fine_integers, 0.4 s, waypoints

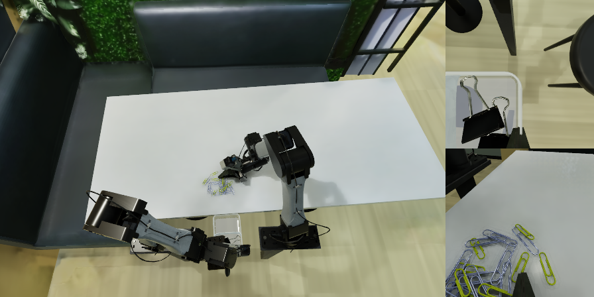R 237 8 12, -26 90 -36, 96 28 1, 0. L -47 -6 -15, 2 -41 -91, -100 -4 0, 2. Camera -134 -10 965, 46 1 -89, -2 -100 -2
23712,773,1194,-12126,-16326,-8447,0,-4687,-642,-1486,20288,-19475,4389,180

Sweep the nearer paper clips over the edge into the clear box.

18982,395,1124,-12553,-16349,-8002,0,-4680,-620,-1504,20295,-19486,4387,0
